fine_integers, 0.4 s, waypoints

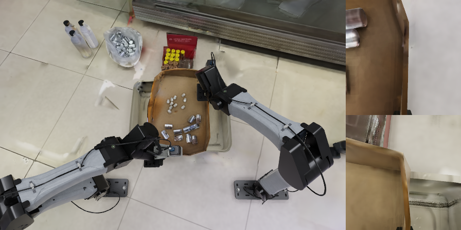R 385 -106 124, 60 5 -80, 5 -100 -2, 5. L 118 46 112, 4 -63 -78, -100 0 -5, 5. Camera -4 3 851, 35 4 -94, 1 -100 -3
38550,-10598,12433,-29395,-669,-9866,486,11800,4615,11232,18248,-18651,6988,529

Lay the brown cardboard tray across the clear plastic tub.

38278,-11012,10885,-29673,-44,-9574,0,11425,4659,10778,18206,-18840,6859,0
